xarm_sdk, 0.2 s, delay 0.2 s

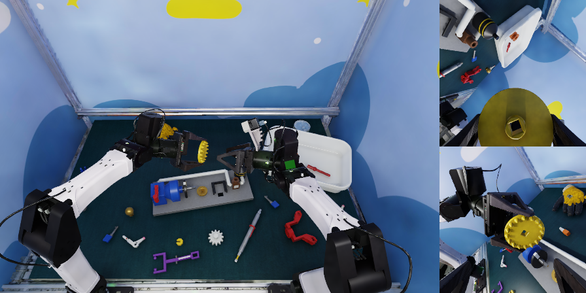R 342 -83 277, 29 95 -15, 71 -32 -63, 90. L 377 -3 248, 22 -88 -42, 69 -16 70, 75. Camera -125 -58 883, 64 -1 -77, -1 -100 0
right.set_servo_cartesian([341.7, -82.7, 277.1, -103.2, -49.9, -6.9])
right.set_gripper_position(792)
left.set_servo_cartesian([376.6, -2.5, 248.3, 120.6, 35.1, 32.8])
left.set_gripper_position(661)

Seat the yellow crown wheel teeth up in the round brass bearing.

right.set_servo_cartesian([346.9, -73.8, 284.3, -102.0, -51.8, -8.3])
right.set_gripper_position(804)
left.set_servo_cartesian([362.1, -16.1, 282.5, 114.6, 36.4, 26.3])
left.set_gripper_position(300)
